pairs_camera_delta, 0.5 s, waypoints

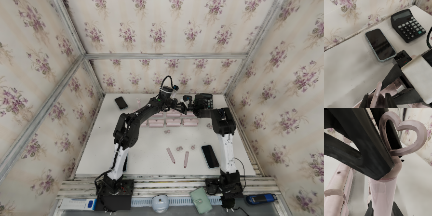R 97 -6 1006, -99 -4 16, 13 -76 64, 19. L 92 -52 952, 51 -10 86, 79 47 -41, 20. Camera 875, 1 -63 -77

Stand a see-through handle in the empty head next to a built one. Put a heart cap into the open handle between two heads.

R: rotation rx=+0.5 ry=+0.0 rz=+0.0 grip=-6 | L: position x=-4 y=+6 z=+1 rotation rx=+13.3 ry=+6.2 rz=-5.3 grip=-5
